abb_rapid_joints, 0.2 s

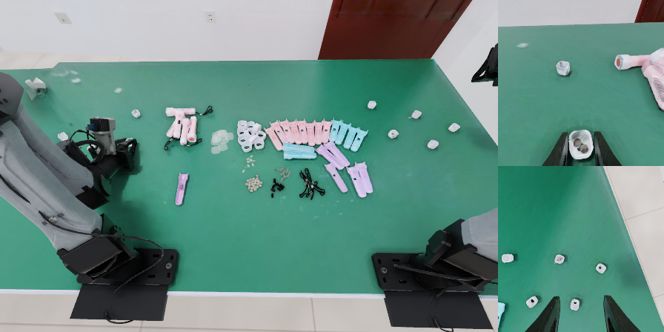R joints -28 101 90 -51 -5 -9, 393 -501 176, 46 -14 -88, -30 -95 -1, 43. L joints 35 117 14 79 39 15, 329 410 14, 94 -11 -33, -12 -99 1, 26. Camera -68 43 522, 53 3 -85, 2 -100 -2
T_ROB_R: MoveAbsJ [-28.3,101.0,89.9,-50.5,-5.5,-8.9], vmax, fine, tool0;
T_ROB_R: g_MoveTo 43.3;
T_ROB_L: MoveAbsJ [34.6,117.1,13.6,78.8,38.9,15.5], vmax, fine, tool0;
T_ROB_L: g_MoveTo 26.5;

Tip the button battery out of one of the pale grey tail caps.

T_ROB_L: MoveAbsJ [34.7,116.1,13.5,78.0,38.8,15.9], vmax, fine, tool0;
T_ROB_L: g_MoveTo 20.3;
